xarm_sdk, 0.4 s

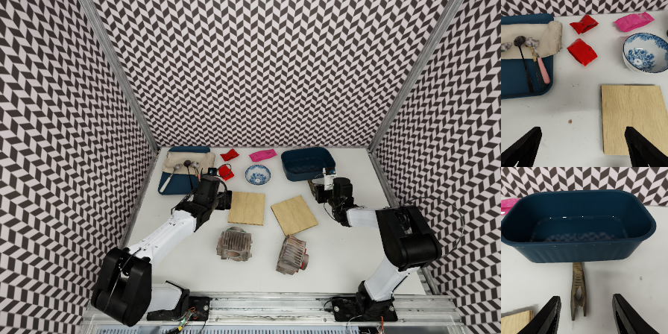R 446 -239 79, 85 12 -51, 14 -99 0, 50. L 363 201 143, 72 -5 -69, -8 -100 0, 91. Camera -115 61 899, 63 1 -78, 0 -100 -1
right.set_servo_cartesian([446.1, -238.9, 79.2, 179.5, -59.2, 8.3])
right.set_gripper_position(461)
left.set_servo_cartesian([362.6, 201.3, 142.9, -179.8, -46.4, -4.6])
left.set_gripper_position(850)

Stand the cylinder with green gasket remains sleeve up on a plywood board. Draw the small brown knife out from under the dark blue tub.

right.set_servo_cartesian([438.9, -231.5, 46.6, 179.7, -50.6, 10.2])
right.set_gripper_position(431)
left.set_servo_cartesian([298.7, 140.3, 124.4, -175.7, -5.5, -7.1])
left.set_gripper_position(780)
